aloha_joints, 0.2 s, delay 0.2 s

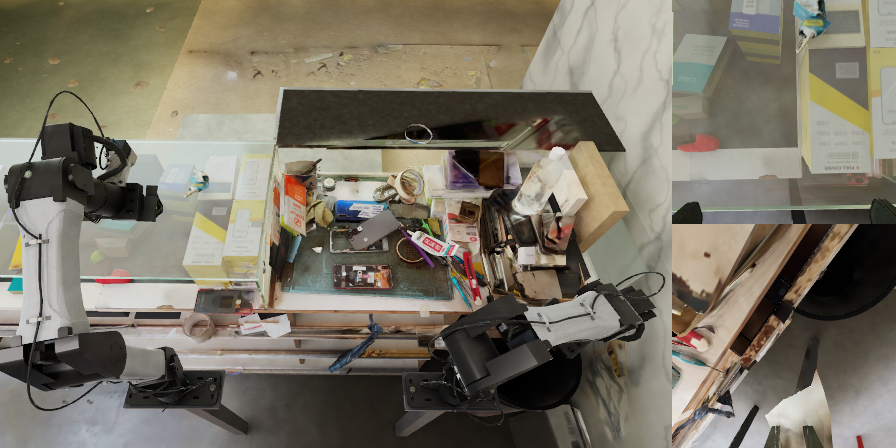R joints -72 71 52 -65 -14 -18, 106 -497 125, 26 -2 -96, -77 -61 -20, 13. L joints 12 78 99 -84 6 11, 281 354 322, 47 -1 -88, -1 -100 1, 92. Camera -173 -45 938, 56 0 -83, 1 -100 1
[0.214, 1.361, 1.730, -1.457, 0.111, 0.196, 1.00, -1.251, 1.243, 0.913, -1.138, -0.249, -0.315, 0.14]

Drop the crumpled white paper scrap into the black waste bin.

[0.214, 1.361, 1.730, -1.457, 0.111, 0.196, 1.00, -1.406, 1.454, 0.855, -0.940, -0.308, -0.179, 0.00]
